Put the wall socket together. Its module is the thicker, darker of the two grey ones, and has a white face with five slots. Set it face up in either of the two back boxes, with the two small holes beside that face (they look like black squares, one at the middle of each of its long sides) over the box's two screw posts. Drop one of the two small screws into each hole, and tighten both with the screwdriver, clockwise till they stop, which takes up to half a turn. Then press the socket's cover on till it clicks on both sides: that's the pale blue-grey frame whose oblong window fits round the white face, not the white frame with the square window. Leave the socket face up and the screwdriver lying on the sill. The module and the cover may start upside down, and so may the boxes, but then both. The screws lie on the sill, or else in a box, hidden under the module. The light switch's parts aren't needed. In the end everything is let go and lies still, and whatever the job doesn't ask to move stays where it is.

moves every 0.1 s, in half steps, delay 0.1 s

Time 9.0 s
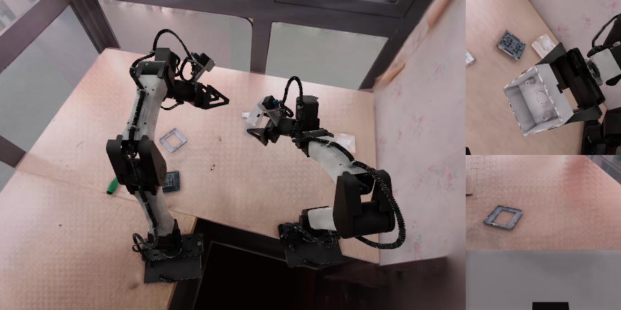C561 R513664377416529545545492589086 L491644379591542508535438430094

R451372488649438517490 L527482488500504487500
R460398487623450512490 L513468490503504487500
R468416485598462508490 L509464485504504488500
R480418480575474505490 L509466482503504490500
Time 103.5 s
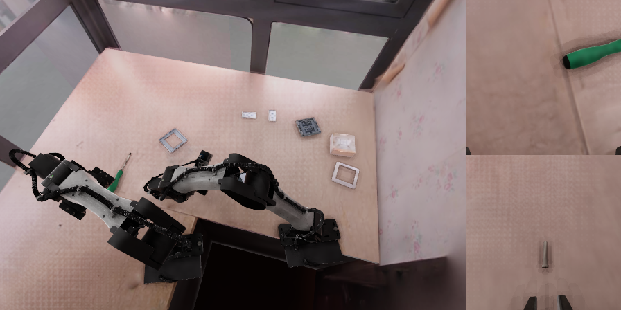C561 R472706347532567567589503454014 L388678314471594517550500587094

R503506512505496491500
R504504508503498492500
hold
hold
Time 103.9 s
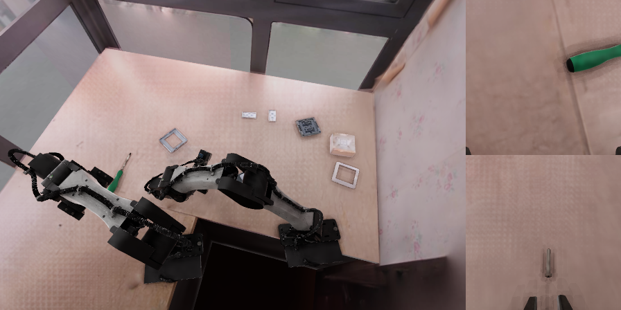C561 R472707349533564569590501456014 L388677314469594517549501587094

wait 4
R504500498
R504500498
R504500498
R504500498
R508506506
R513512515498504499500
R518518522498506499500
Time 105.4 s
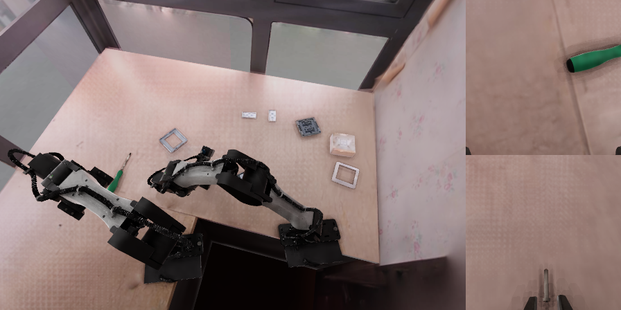C561 R475707353537564568588499452014 L387677314469594517549501587094

R504528508
R504530508
R502532507
R502530507
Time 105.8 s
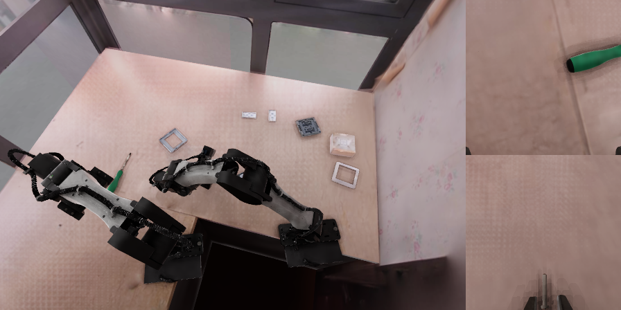C561 R476709354538564567588499452014 L387677314469594517549501587094

R499526504
R500520503
R500518503
R502516501
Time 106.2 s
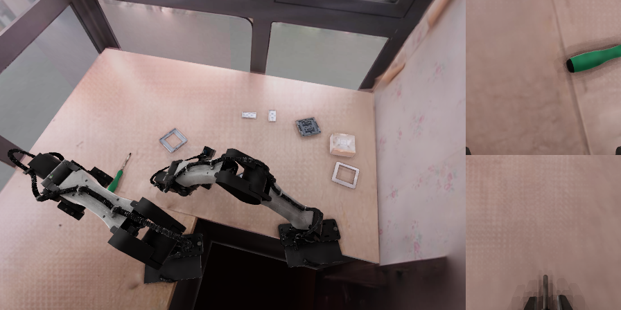C561 R476711354537564567588499452014 L387677314469594517549501587094

R502516501
R502512501
R498506503
R499504502
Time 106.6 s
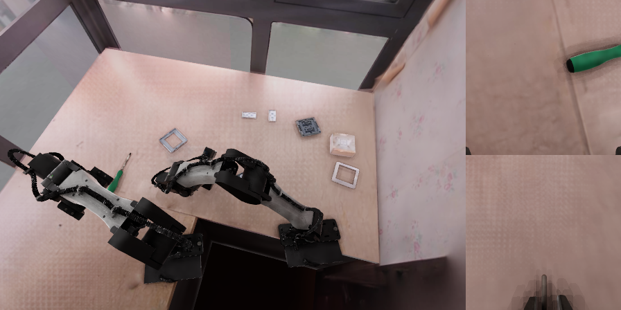C561 R476712354537564567588499452014 L387677314469594517549501587094

hold
hold
R501500498500502500486
R501500498500502500486
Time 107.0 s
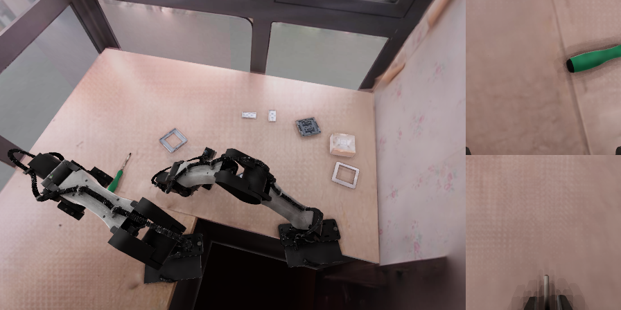C561 R476713355536564568588500452010 L387677314469594517549501587094

R501500498500502500495
R500500500500502500495
R501500498500502500495
hold
hold
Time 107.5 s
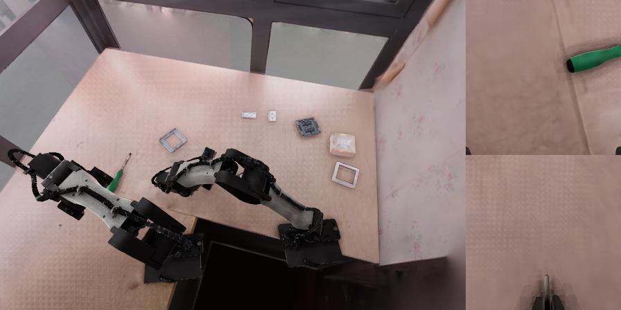C561 R476713355536564568588500452005 L387677314469594517549501587094

hold
R508476493495502496495
R516452489492500491495 L503502500
R525428481476502489495
R532408475461504488495 L502502497498500499500
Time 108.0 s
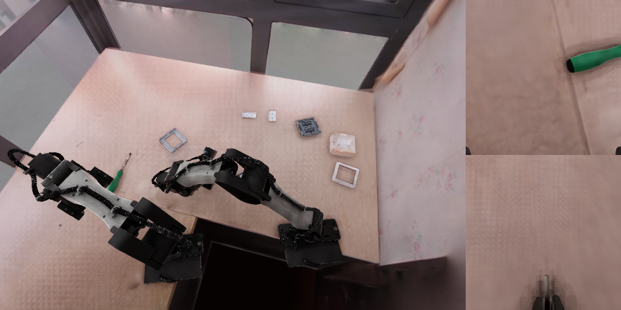C561 R478711354540564566587495452005 L387677314469594517549501587094

R540384468440508496495 L517498514493514499500
R549364460423508501495 L529492531489526501500
R550376458412506518495 L555474560484546505500
R547400453408500530495 L571464578480562510500
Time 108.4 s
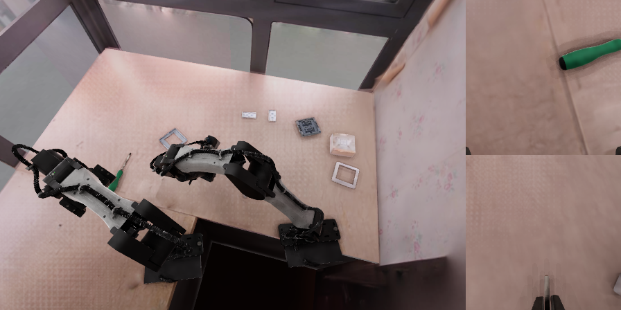C561 R482697353543580542584481449005 L391675319470594519558502582094

R553434445405496540495 L591460586479574514500
R548454441405492550495 L603466583478580518500
R555464436403490556495 L617480578478582521500
R553468435403490559495 L622488577480584525500
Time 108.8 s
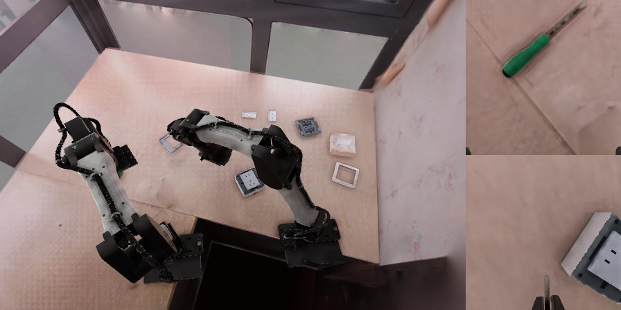C561 R494692350529596501585475453005 L409668336473592527587512548094

R547466440410492567495 L629496562484584528500
R540464442418492573495 L634502553487584530500
R538460448436496582495 L638506534490584533500
R533454457452502587495 L644506523494584534500
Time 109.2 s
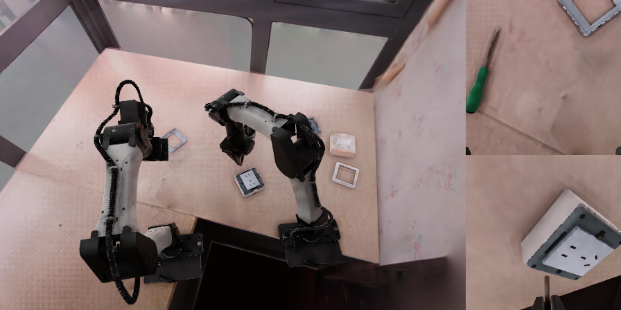C561 R504692347507593464588477458005 L431666346477591535597522507094

R516464459472506575495 L645508506499584534500
R493478467487506559495 L645510493501584534500
R470498467499500540495 L642510474507582533500
R453510469505498529495 L639512461510582533500
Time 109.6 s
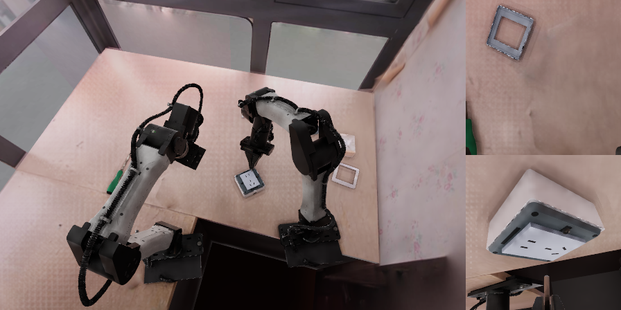C561 R513692342482583447588489454005 L459665346486588545585534460094

R456510471507496523495 L634516445517582531500
R459504471508496522495 L630518437520580526500
R466490481507500521495 L626528429524580521500
R472482491508502519495 L626534426526578518500
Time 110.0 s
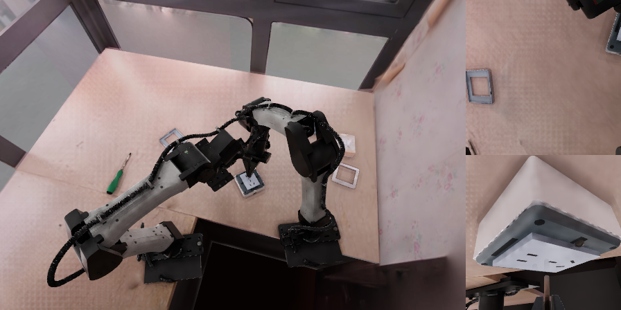C561 R510698337482581445590491457005 L486667332502585553547546425094

R472476496508502519495 L609542422526572515500
R476476494506502518495 L595546420524566511500
R476474492506502518495 L563542435521548509500
R476474492506502518495 L542536449517536508500
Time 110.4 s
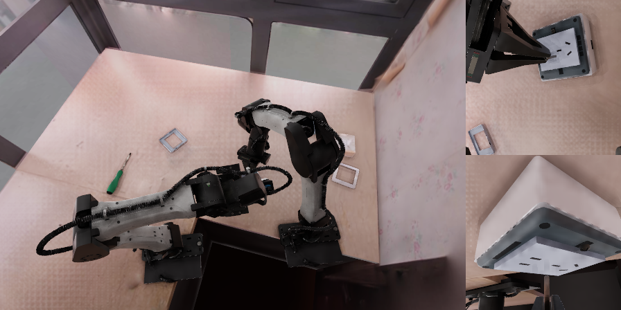C561 R510698338481582446590493457005 L501673318517582555515553417094

R479478494506502515495 L523522477514518505500
R485486496503502510495 L512516494510508503500
R493498499 L505512506510502503500
L504514505510502503500
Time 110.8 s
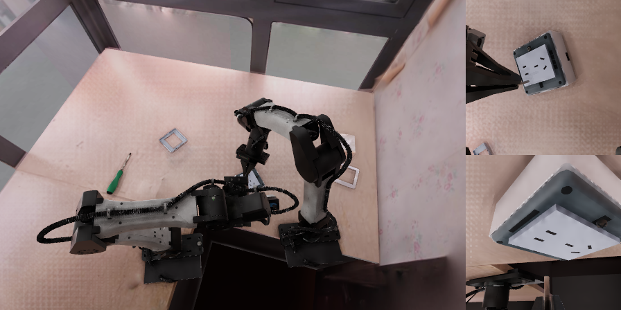C561 R507695337474582448590500456005 L504675313522580555505556417094

L504514505510502503500
L504516505508502503500
L502512504506502502500
L503506502
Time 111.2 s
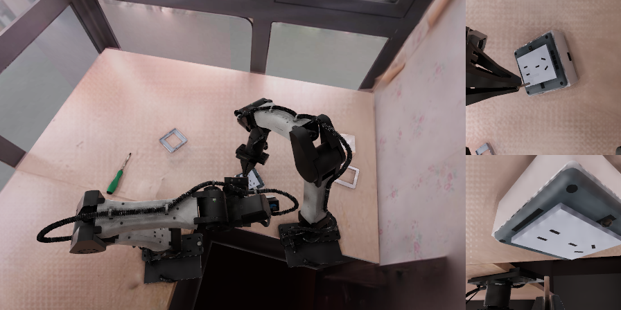C561 R507695337474582448590501456005 L504676314522579557504558418094

L503504502
hold
hold
L498504499
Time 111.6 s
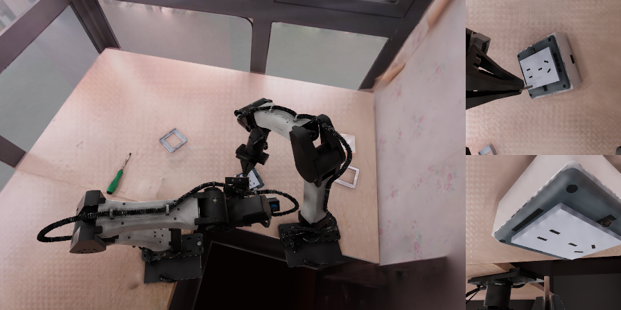C561 R507695337474582448590501456005 L505676314523578558504559419094

L498504499
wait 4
R498514496
R494524495
R494524495
R491524498
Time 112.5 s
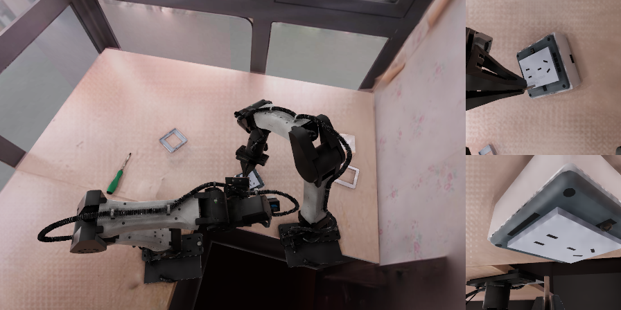C561 R506697336474581448590500456005 L505676314522578558504559419094

R491522498
R492522497
R492522497
R491522498
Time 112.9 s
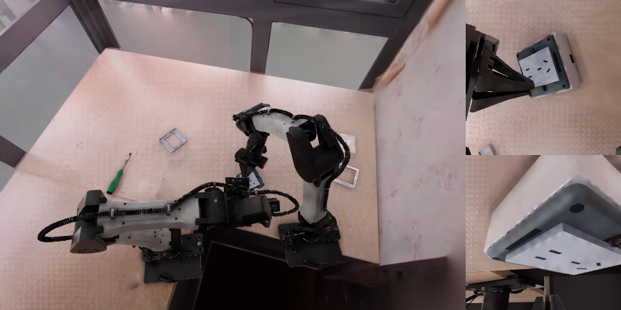C561 R506699335475582448590500456005 L505676314522578558504559419094

R493518499
R494518501
R496518502
R496516502
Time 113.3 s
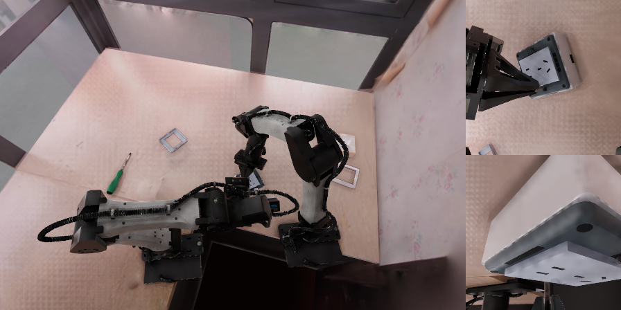C561 R506701335475582448590500456005 L505676314522578558504559419094

R496512502
R496506502
R496506502
R497506500
R496506502
R496506502
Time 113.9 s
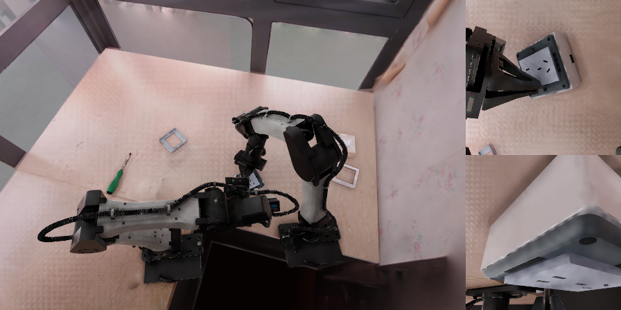C561 R505702335474582448590500456005 L505676314522578558504559419094

R497506500
R499506502
R500506503
R500506503
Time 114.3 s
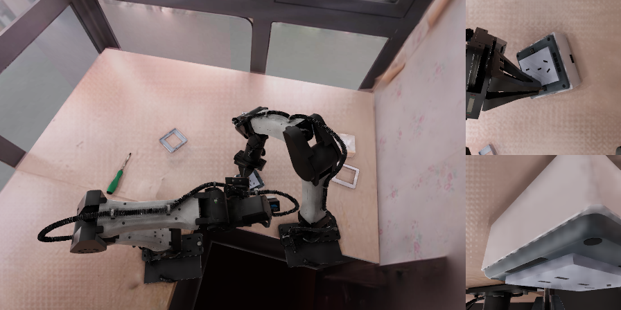C561 R505702335474581447589500455005 L505677314522578558504559419094

R500506503
R500506503
R500504503
R500504503
R499504502
R499504502
R499504502
R499504504
R499504504
R499504504
R499504504
R499504504
R499504504
R499504504
R499504504
R499504504
R499504504
R499504504
R499504504
R499504504
R499504504
R499504504
R499502504
R499500504504498501495
R498498506
R499496507506498502495
R498496506506498502495
R498496506506498502495
R498496506506498502495
R499496507506498502495
R499496507506498502495
R498496506506498502495
R499496507506498502495
R499496507506498502495
R498496506506498502495
R498496506506498502495
R498496506506498502495
R499496507506498502495
R499496507506498502495
R499494507506498502495
R499494507508498503495
R499492507508498503495
R499492507508498503495
R499492507508498503495
R499492507508498503495
R499492507508498503495
R498492506508498503495
R499492507508498503495
R499492507508498503495
R499492507508498503495
R499492507508498503495
R499492507508498503495
R498492506508498503495
R499492507508498503495
R499492507508498503495
R498492506508498503495
R499488504508498503495
R499486502505500504495
R498484499
R498482499
R498482499
R498482499
R498482499
R498482499
R500482500
R501484498
R504484498
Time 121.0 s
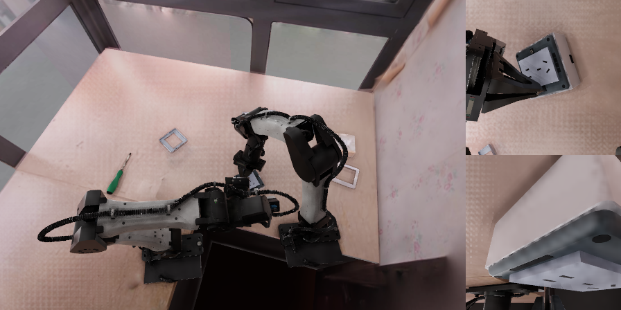C561 R504702335472582449590503456005 L505677314522578558504559419094

R505488496
R505492496
R506494495
R506496495
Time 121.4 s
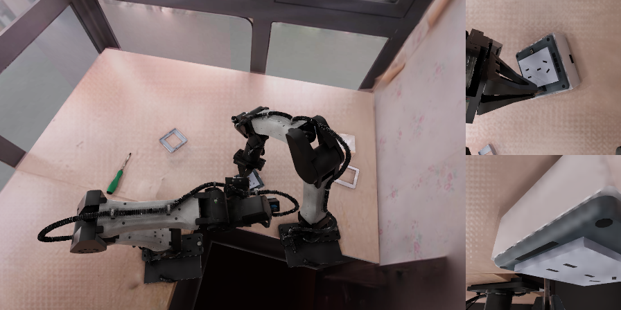C561 R504701335472582450590504456005 L505677314522578558504559419094

R506496495
R505496494
R504496495
R502496497
hold
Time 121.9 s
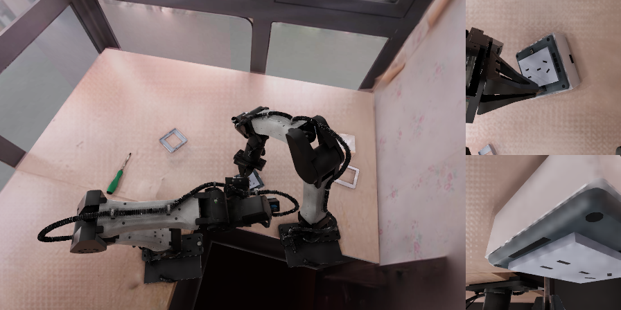C561 R505700334473582449590502456005 L505677314522578558504559419094

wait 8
R498500506
R498500509
R499502512499502502495
R498502516
R499504514
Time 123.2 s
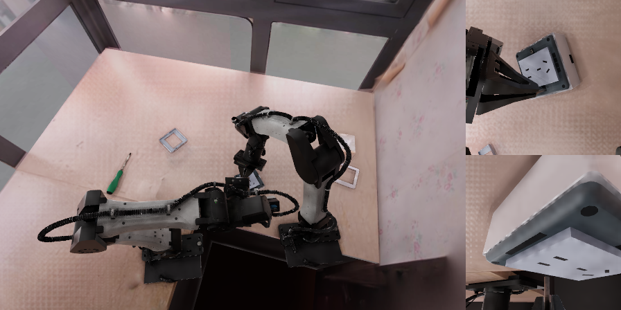C561 R505700334473582449589502455005 L505677314522578558504559419094

R499504512
R499508507
R499508504
R498508506
R498508506
R499508504
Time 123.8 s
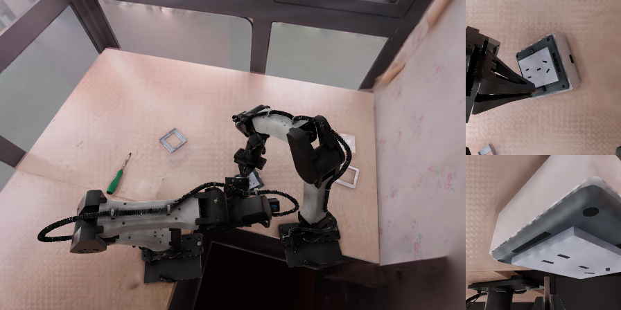C561 R504699336472582450589503455005 L505677314522578558504559419094

R500508503
R500506500
hold
hold
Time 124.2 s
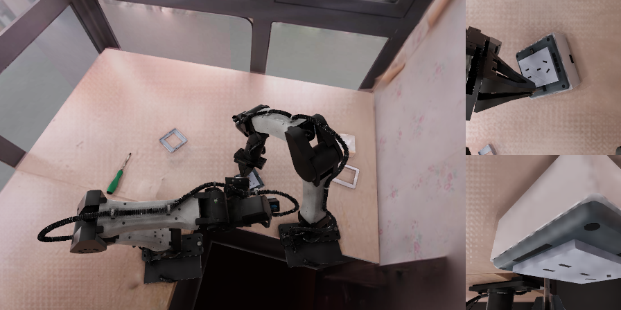C561 R505700336472581449589502454005 L505677314522578558504559419094

hold
hold
R500504500498500499495
R501508498497500498495
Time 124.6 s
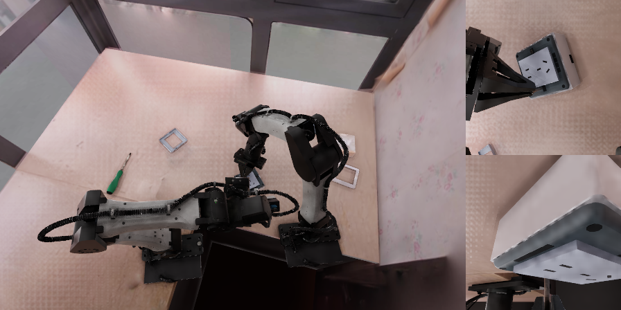C561 R505700336472581449589502455005 L505677314522578558504559419094

R502512497495500496495
R502512497
R502510497495500496495
R502508497
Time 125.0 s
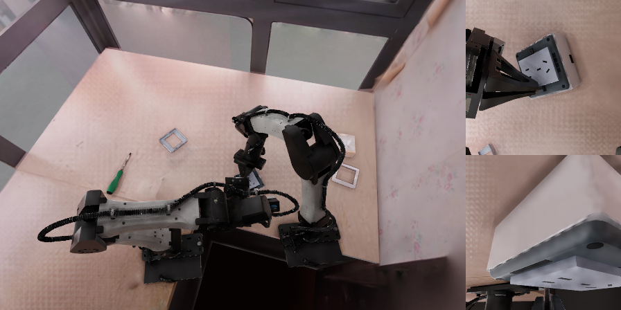C561 R505702336474581447589500455005 L505677314522578558504559419094

R502506497
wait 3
R500500497
R497500498
R498500496500498500495
R496500495
R496500495
R495500496
hold
hold
R497500498
R495500494500496500495
R496500495
R496500495
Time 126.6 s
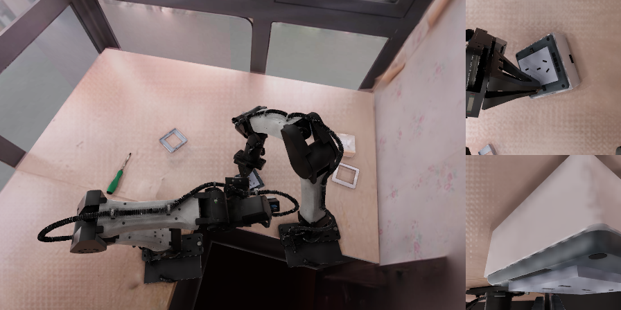C561 R505703335474580446589499455005 L505677314522578558504559419094

R498500496
R497500498
R497500498
R497500498
hold
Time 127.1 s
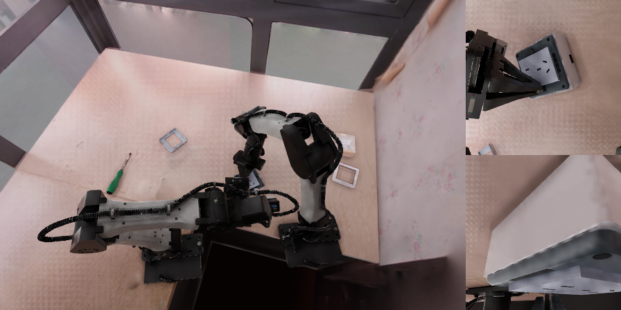C561 R504703335474580446590499456005 L505677314522578558504559419094

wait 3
R503502500
R504504498500498497495
R504504498
R504502498
R504502501
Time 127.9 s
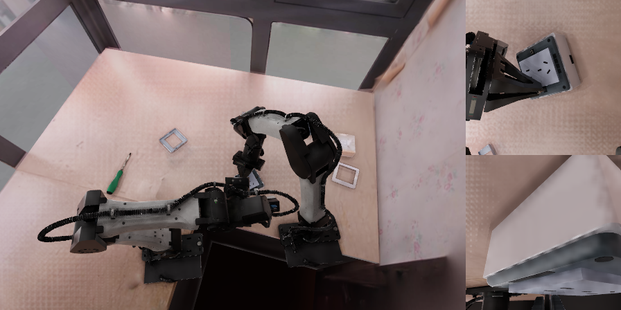C561 R504703335475580446590499457005 L505677314522578558504559419094

R504502501
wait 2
R503500500501500498514
R503500500500500500508
R503500500500500500505
hold
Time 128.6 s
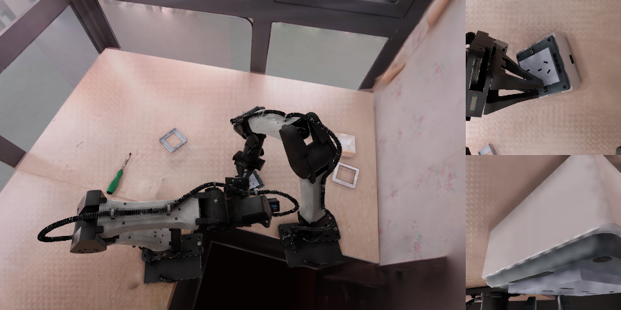C561 R504703335476580445590498457013 L505677314522578558504559419094

hold
hold
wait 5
R507474498497500498500 L476506504496494499460
R514448498494500495500 L451514510490486500460
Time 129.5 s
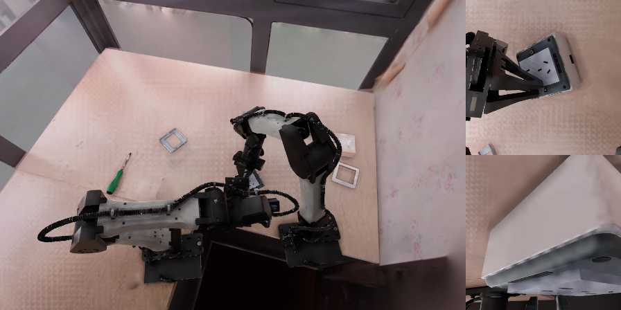C561 R505703334476580445591498458013 L505677314522578558504559419075

R509432507498500499500 L412524518484476498471
R502426520505502504500 L382526528480468497491
R503444515505502504500 L364530531476464494500
R504460508505502504500 L360534530474468495500
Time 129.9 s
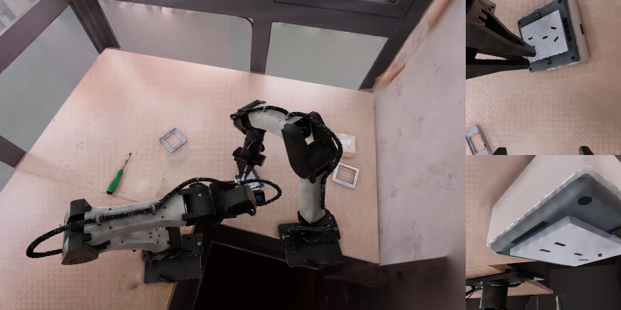C561 R505695336477579444591497458013 L488680320515582555520552417047

R505474504 L361536532475472493500
R502478504 L367536531476476492500
R501480506506500502500 L372534535479476491500
R501480506506502502500 L375532540482478491500
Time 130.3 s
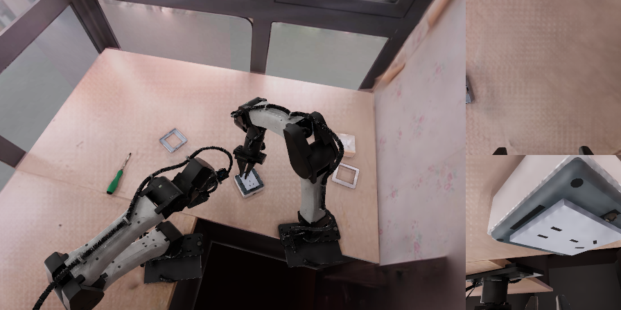C561 R505694336477579443591496458013 L461685328501587549548543423047

R499482507508502503500 L374530544485476491500
R501488506 L371524555490472487500
R501496506 L369526561491470488500
L366518568496466489500
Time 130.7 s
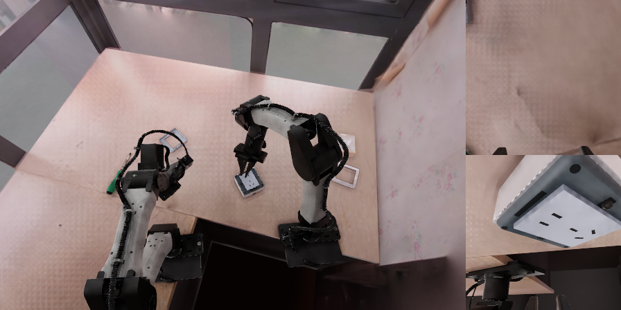C561 R506692336475580446590499457013 L435693331492594532571528436047

L363504576499464492500
L355498580502460494500
L350502576499458494500
L350508566495454494500
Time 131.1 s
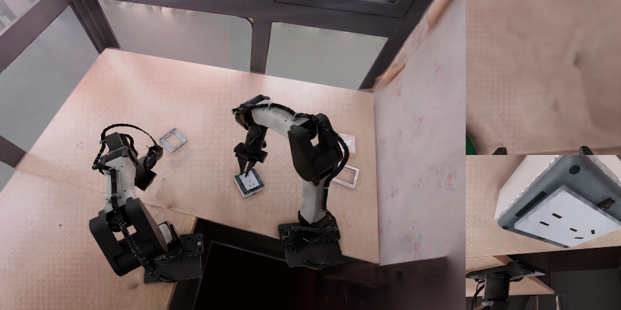C561 R506692336475580446590499457013 L412698338490598519587517454047

L358508559494458495500
L364508554492458497500
L392506541496466499500
L415504528496474499500
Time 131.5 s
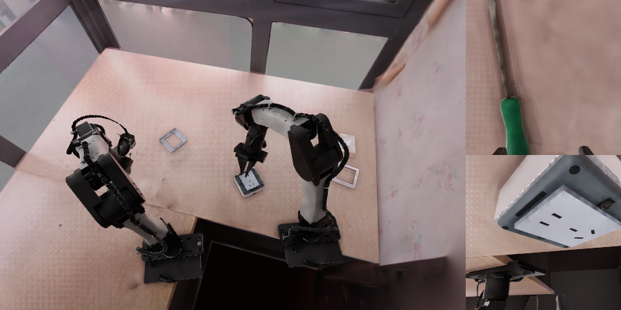C561 R506692336475580446590499457013 L392700347490599513594514470047

L455500508496484499500
L477498500496490499500
L492498491497492498500
L495498491497494498500
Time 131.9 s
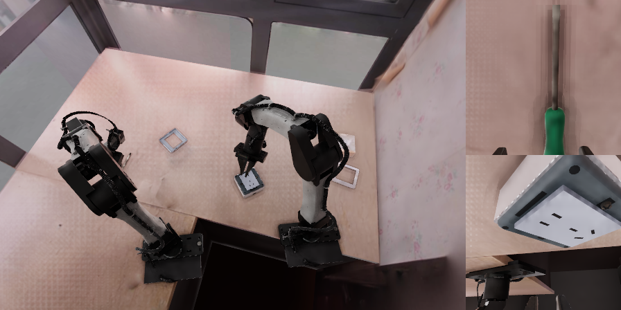C561 R506692336475580446590499457013 L385701351489599513596514477047

L493498492497494498500
L493498492497494498500
L493498492
L495498496
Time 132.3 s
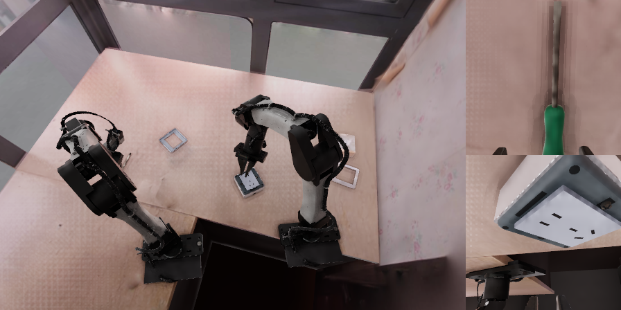C561 R506692336475580446590499457013 L385701350489599512597513478047

hold
hold
hold
hold
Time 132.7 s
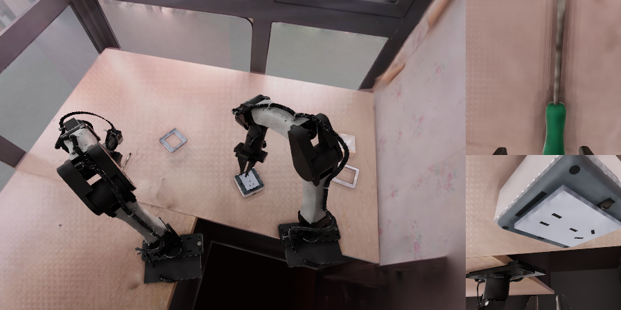C561 R506692336475580446590499457013 L384701350490599511597512479047

L506518499495502496500
L511534499491502493500
L511550499486502489500
L510556500486502489500
L506544502489502491500
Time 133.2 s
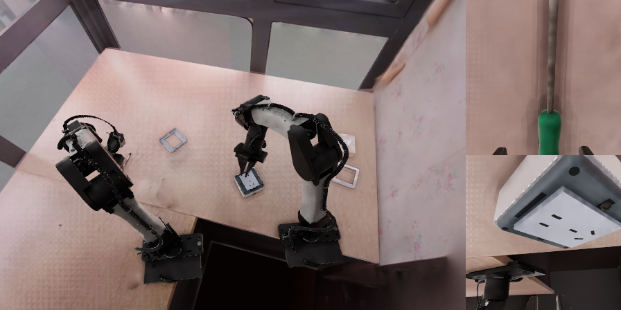C561 R506692336476580445590499457013 L385708349495600505598506479047

L506532502492502494500
L505522504495502496500
L505518504495502496500
L505514504
